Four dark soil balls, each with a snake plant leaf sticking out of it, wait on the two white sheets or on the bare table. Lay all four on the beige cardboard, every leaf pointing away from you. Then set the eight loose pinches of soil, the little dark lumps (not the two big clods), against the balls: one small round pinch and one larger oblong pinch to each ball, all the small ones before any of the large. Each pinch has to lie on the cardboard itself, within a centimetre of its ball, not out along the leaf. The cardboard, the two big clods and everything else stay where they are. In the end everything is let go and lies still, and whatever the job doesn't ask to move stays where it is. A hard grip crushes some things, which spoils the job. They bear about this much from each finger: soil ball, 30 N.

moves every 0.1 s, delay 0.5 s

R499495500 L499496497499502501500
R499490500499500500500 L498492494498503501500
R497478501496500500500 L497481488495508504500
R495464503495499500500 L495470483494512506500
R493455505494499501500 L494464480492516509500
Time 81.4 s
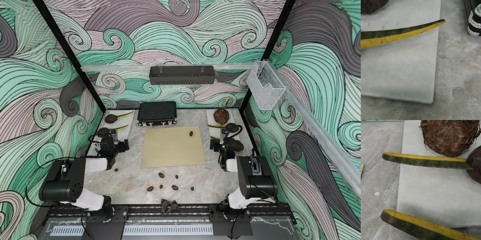C550 R562703383502543590600500497093 L403707383490552585599500511093

R492458501490499501500 L496463479489520510500
R491468496485499501500 L498470475486523512500
R492474493482499501500 L500476472484524513500
R493474491481500501500 L502479469484525514500
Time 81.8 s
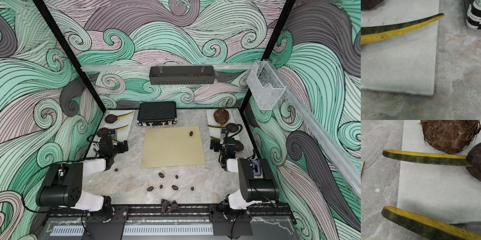C550 R562699383502545589600500498093 L402703379493555583600503507093

R493472490481500501500 L503479469484525514500
R493470489482500501500 L502476469486525515500
R493469489483500500500 L501473469487524515500
R494473489483500500500 L501472468489524516500
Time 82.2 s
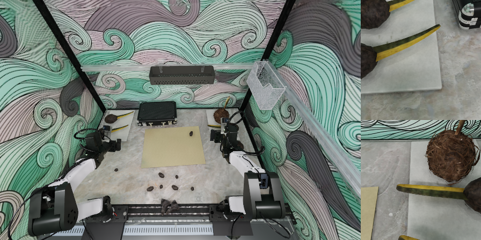C550 R559682386500549587600500500093 L398690375499561579599514490093

R493477489482500500500 L500470468490524516500
R495484489483501500500 L500469466492524516500
R495487489486501500500 L499467466493523516500
R497497489489501500500 L500469468495520514500
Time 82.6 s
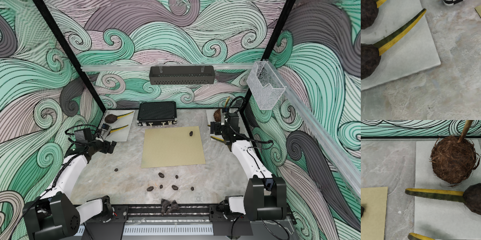C550 R557667387499558581600501501093 L397682368505571570591525468093

R499503490491501500500 L501473472496517511500
R499505492493501500500 L502479476497514508500
R499502495496501500500 L503483480497511506500
R499498498 L504485484498509504500
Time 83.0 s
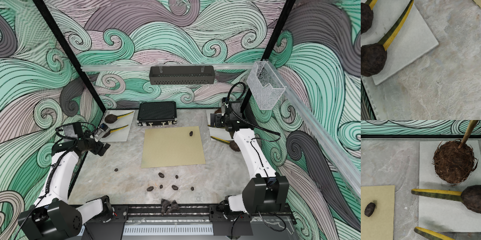C550 R555657387498566575600501502093 L394672360505577563578537449093

R499496499 L504485487500507503500
R499495500 L502485488501506502500
R499495500 L502487491501505501500
R499495500 L503486492502504501500
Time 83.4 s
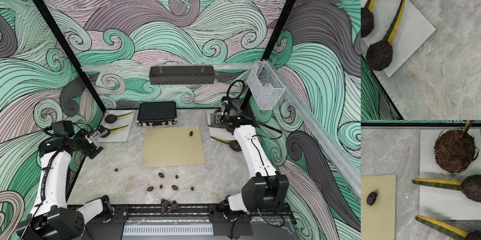C550 R555658385498571570600501502093 L393666354504580559566542438093

R499497500 L504486493502504501500
L503485492502504501500
L503485494502503500500
L503488495502503500500
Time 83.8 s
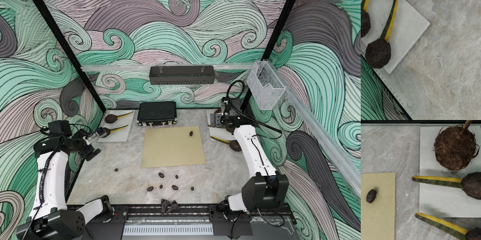C550 R555658384498572570600501502093 L393664351504582558561543434093

L504491496502502499500
L504492497
L504492497
L504491497502501498500
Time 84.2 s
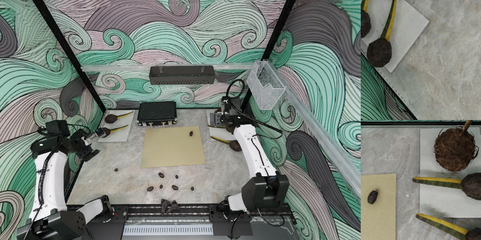C550 R555657384499572570600501501093 L392662350504582557558545432093

L503492498
L502494499
L502498499
hold
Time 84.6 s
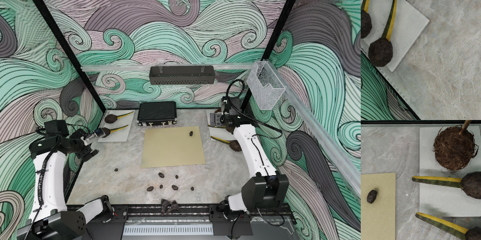C550 R555657384499572570600501501093 L393661350504582557558545432093

hold
hold
hold
R504503500498498500500
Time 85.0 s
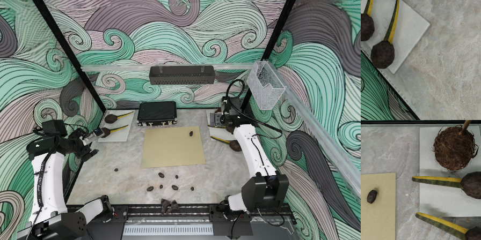C550 R555657384499572570600501501093 L394659349506581559558545432093

R508507499496496500500
R515515497492490499500
R522524494488485498500
R523527492485480497500
R519528491483476497500
R514527489483473497500
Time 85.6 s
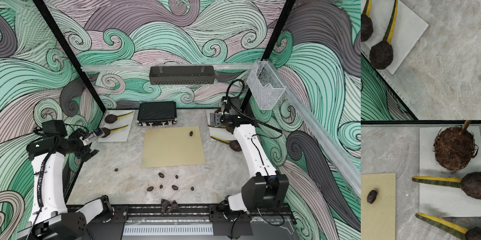C550 R555657385498572569600501502093 L394659349506581558558545432093

R512526487483472497500
R511526485482472497500
R511525484482472496500
R511525483482473495500
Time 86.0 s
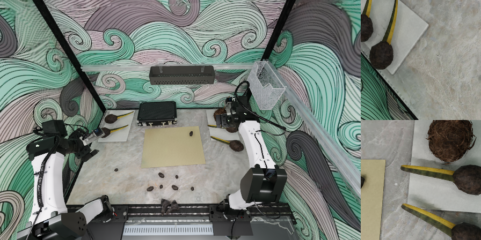C550 R565664385494580559599499513093 L394659349506581558558545432093

R512525481482473495500
R513524480482474494500
R515524480482474493500
R517525479482475492500
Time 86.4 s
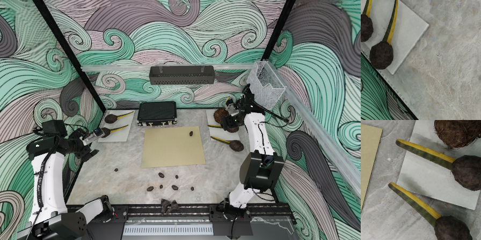C550 R571670385487589544594497535093 L394659349506581558558545432093

R519525479481475491500
R521526478482476490500
R522527478482476489500
R522529478483477489500
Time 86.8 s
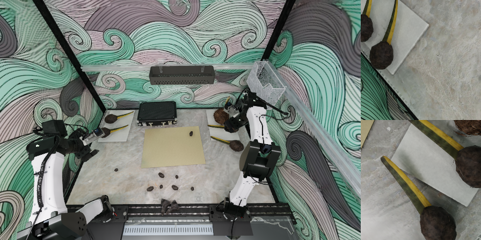C550 R576676384486595528583496556093 L394659349506581558558545432093

R522528480484478489500
R518522482487483492500
R514521483489486493500
R511522484490489495500
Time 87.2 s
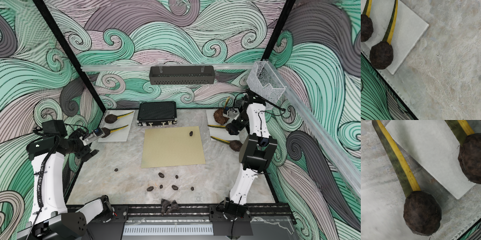C550 R582683383493599514568495573093 L394659349506581558558545432093

R508524484490490496500
R506522486491492497500
R505520487492493498500
R504517488492494500500
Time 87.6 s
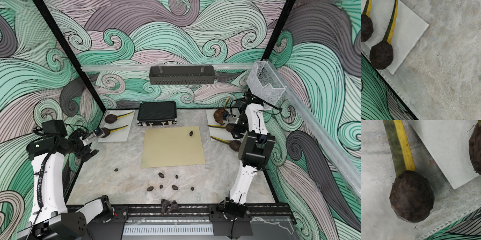C550 R587688381503600506553494584093 L394659349506581558558545432093

R502518487493496501500
R501519487493497501500
R500520486493498502500
R499516487493498502500
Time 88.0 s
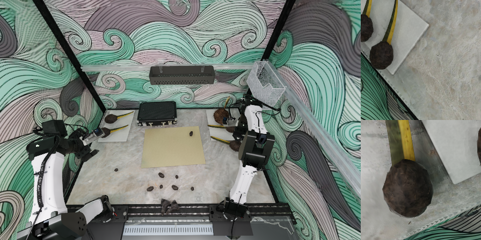C550 R590692380508600503547494588093 L394659349506581558558545432093

R499513487494498502500
R499511487493498502500
R499511486493499503500
R498510486493499503500
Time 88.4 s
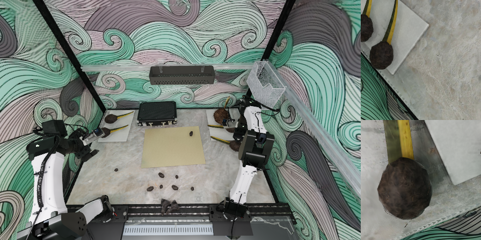C550 R591695380510599502545494589093 L394659349506581558558545432093

R498510486493499503500
R497510486493499503500
R498508488494499502500
R499504492496500502500
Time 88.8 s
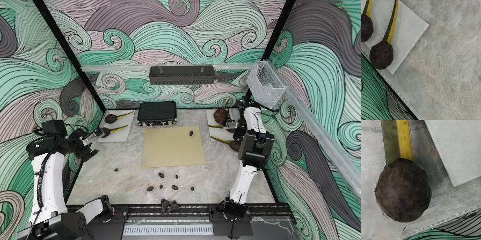C550 R591696380510599503544493590093 L394659349506581558558545432093

R499501496
hold
hold
hold
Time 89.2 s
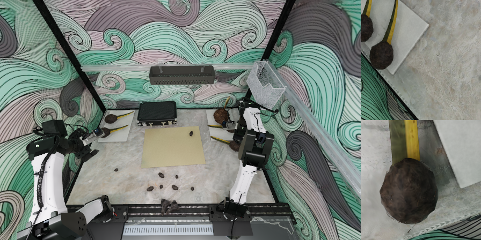C550 R591698378509600498543498590093 L394659349506581558558545432093

hold
hold
R500504501 L497503504500501501500
R500508500 L495506508
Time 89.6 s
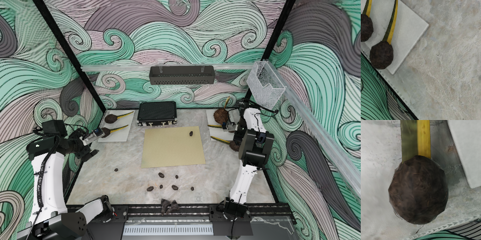C550 R591698377508600496543500590093 L394659349506581558558545432093

R501518500 L490514519497502501500
R502526500 L485523527495503501500
R503526503 L483526530494504501500
R504524506504500499500 L481525532495504502500
R505522508504500499500 L480522532496505504500
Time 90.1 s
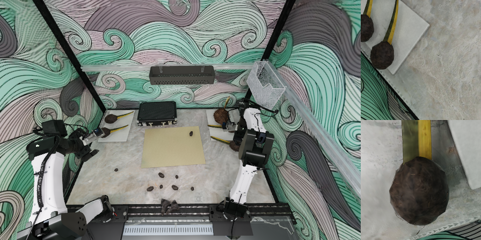C550 R590699376508600495543501590093 L393659350506580559557546432093

R505521508504500499500 L481519532496505504500
R504520507503500499500 L480522532495506505500
R504519506503500499500 L480525532494507505500
R504517506503500499500 L481525530494507505500
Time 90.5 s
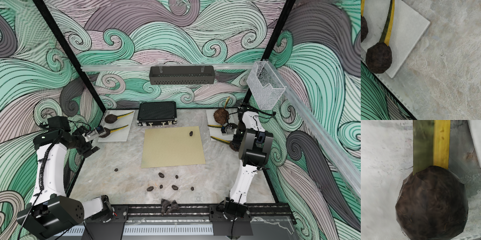C550 R590707374507600493543503590093 L389667358508585553555540427093

R504515505503500499500 L481525529493507505500
R504514505503500499500 L481525528493507505500
R503511504503499499500 L482526529493507505500
R502508505503499499500 L482528528492507505500
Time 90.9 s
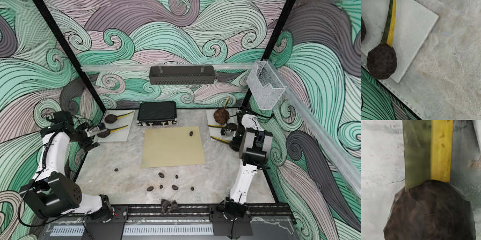C550 R591713375507600494544503590093 L383674369508587548548539422093

R502505504502499499495 L483530528491507505500
R502503504502500499495 L483531528491508505500
R502503503502500499492 L484531525491507504500
R501502503502500499492 L486532523491507503500
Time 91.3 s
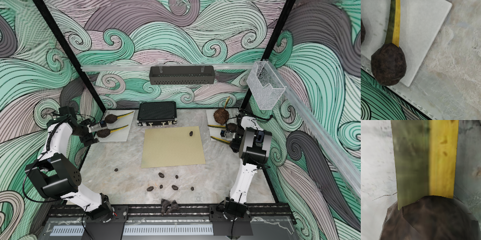C550 R591717375507600494544502590093 L377681379506590543541537416093

R501502502501500499492 L487534522490507503500
R501501502501500499492 L489534520490506502500
R501500502501500499492 L494533515490505501500
R501500501500500500492 L499531509491504500500
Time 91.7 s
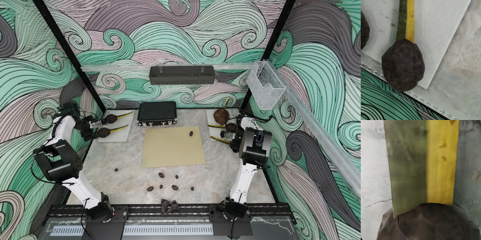C550 R591718375507600495543501590086 L370688391503592538533535412093

R501500500500500500492 L503525502492503499500
R501500501500500500492 L505519498493502498500
R501500501500500500492 L506516494493501498500
R501500501500500500492 L506514493493501498500
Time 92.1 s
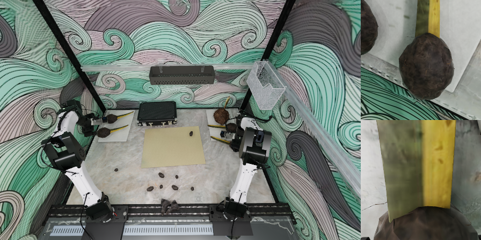C550 R591719376508600496543500590074 L364695401500594535527534410093

R501498501500500500492 L507515492493501498500
R500496501500500500495 L507515492493501497500
R500481500500500500495 L506516492493501497500
R499466500500500500506 L505514493494500497500
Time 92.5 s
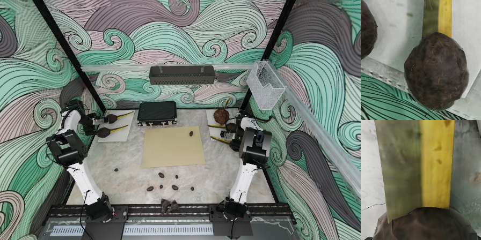C550 R591719376508600496543500590068 L363697404500594534525533409093

R499462500 L504509495496500498500
R489458500501504499500 L503503497
R478459496501507499500
R466463493501512499500
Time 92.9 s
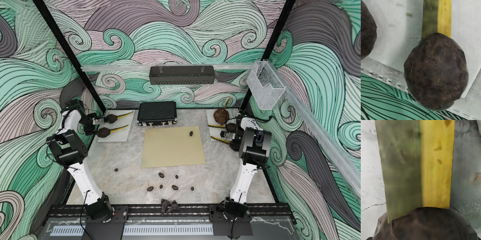C550 R591719375508600496543500590067 L363699403500595532524531408093

R456464494503514499500
R454465496505516498500
R454469494505518499500
R454475491503521500500
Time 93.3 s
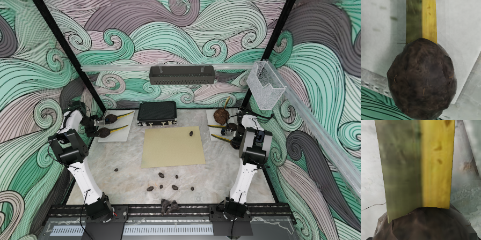C550 R590713375507600493545503589067 L365701402502596528525527407093

R455479490503521500500
R454481490503523500500
R453479490504523500500
R454478491504524500500
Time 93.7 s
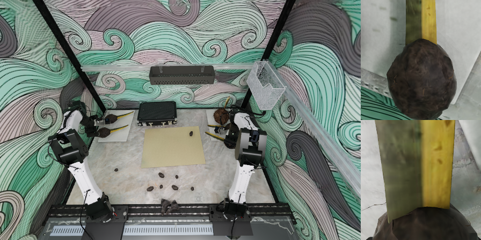C550 R577709375507599493554502584067 L365701402502596528525527407093

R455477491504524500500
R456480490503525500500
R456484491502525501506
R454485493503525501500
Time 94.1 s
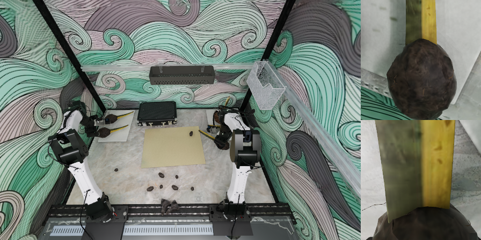C550 R562709373507599490567503574067 L365701402502596528525527407093

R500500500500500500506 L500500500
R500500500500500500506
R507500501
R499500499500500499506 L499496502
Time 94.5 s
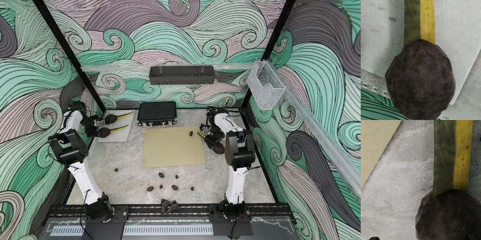C550 R548707371506599491580500560062 L365702402502596528525526407093

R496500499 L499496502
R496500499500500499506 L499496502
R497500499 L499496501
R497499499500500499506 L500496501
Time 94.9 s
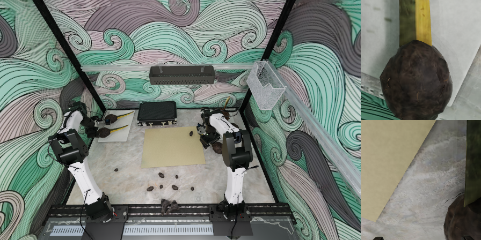C550 R546707371505599490583501555057 L365703401502596527525525406093

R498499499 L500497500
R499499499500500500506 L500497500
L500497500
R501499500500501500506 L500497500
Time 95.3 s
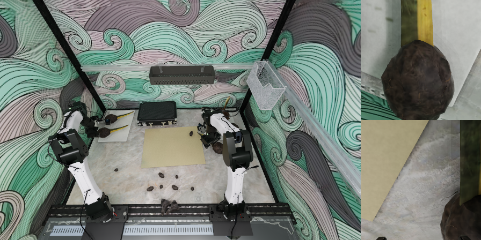C550 R545707371505599490583501556052 L365703401502596527525526407093

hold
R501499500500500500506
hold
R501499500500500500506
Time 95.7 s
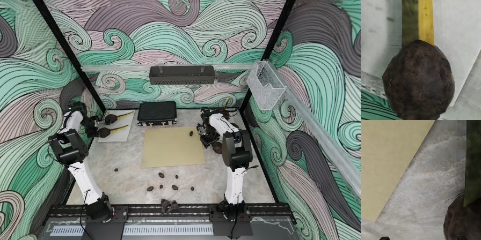C550 R545707370506599490583501556048 L365702402502596528525527407093

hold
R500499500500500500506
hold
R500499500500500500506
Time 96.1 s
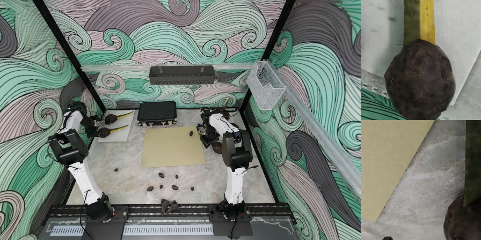C550 R545707370506599490583501556044 L365702402502596528524527407093

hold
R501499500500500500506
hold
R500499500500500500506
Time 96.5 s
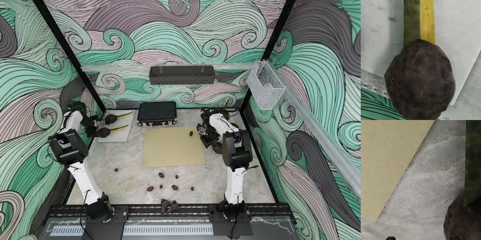C550 R545707370506599490583501556039 L365702402502596528524527407093

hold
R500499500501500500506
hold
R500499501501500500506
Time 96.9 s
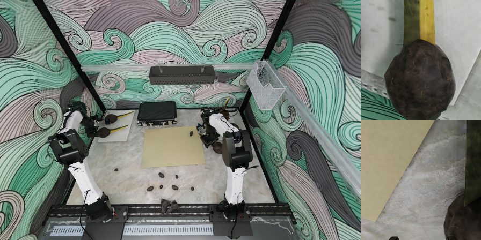C550 R545707370506599490583501556035 L365702402502596528524527407093

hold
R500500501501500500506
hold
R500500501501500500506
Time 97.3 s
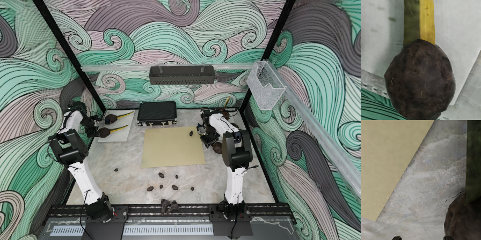C550 R545707370506599490583501556030 L365702402502596528524527407093

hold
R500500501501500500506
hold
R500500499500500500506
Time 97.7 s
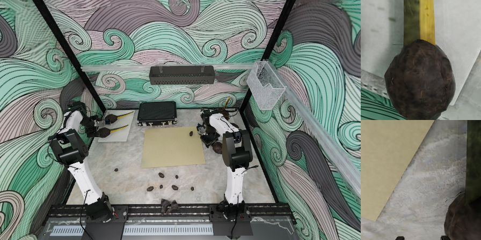C550 R545707370506599490583501556026 L365702402502596528524527407093

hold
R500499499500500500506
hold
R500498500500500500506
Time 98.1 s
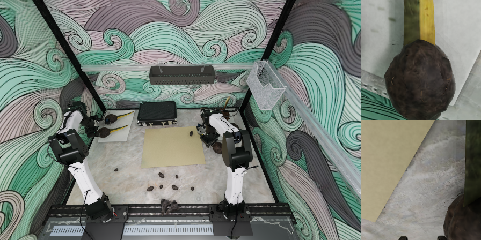C550 R545707371505599490583501556022 L365702402502596528524527407093

hold
R500498500500500500506
hold
R500499500500500500506
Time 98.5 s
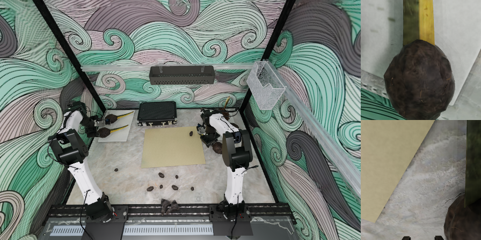C550 R545707370506599490583501556017 L365702401502596528525527407093

hold
R500499500500500500506
hold
R500499500500500500506
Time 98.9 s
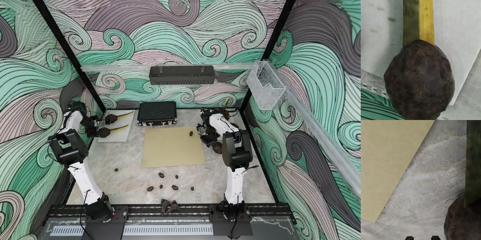C550 R545707370506599490583501556013 L365702401502596528525527407093

hold
R500499500500500500506
hold
R500499500500500500506
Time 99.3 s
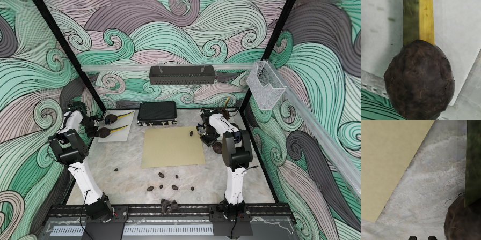C550 R545707370506599490583501556009 L365702401502596528525527407093

hold
R500499501500500500506
hold
R500499501501500500506
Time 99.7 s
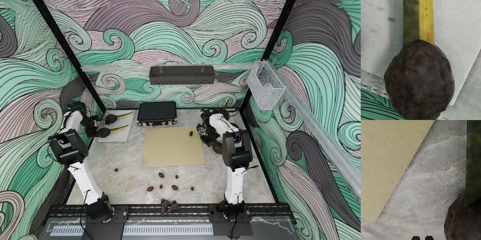C550 R545707370506599490583501556004 L365702401502596528525527407093

hold
hold
hold
hold
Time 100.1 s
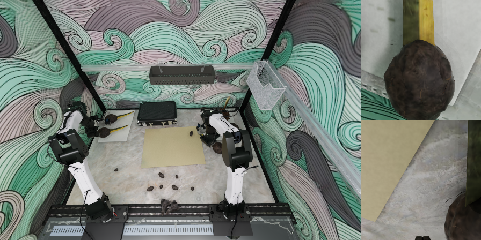C550 R545707370506599490583501556000 L365702401502596528525527407093

hold
R500495500
R500490500
R508481499503499502514
R515473497506497504507
R525472494510495508525
R534476490513493510521
R523490492508493508513
R518497497509491509531
